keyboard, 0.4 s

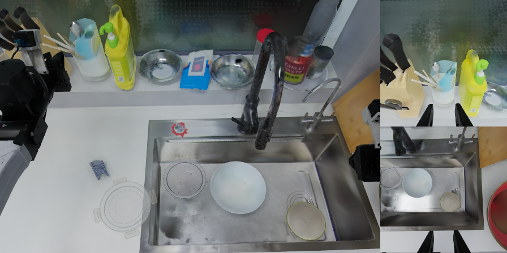R 352 553 272, -2 88 47, 100 1 2, 25. L -324 498 522, -2 14 99, 100 0 2, 27. Camera 858, 0 84 54, 100 0 0

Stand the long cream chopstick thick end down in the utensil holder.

L> r1
